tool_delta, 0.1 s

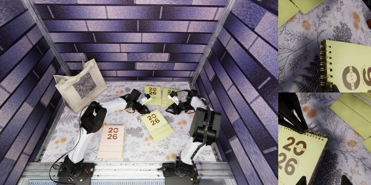R 218 768 483, -69 68 25, 60 35 72, 44. L 77 824 493, 77 64 -4, 40 -53 -74, 15. Camera 882, 1 77 64, 100 -1 0

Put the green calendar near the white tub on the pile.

R500500500500500500499 L506500500500502502485
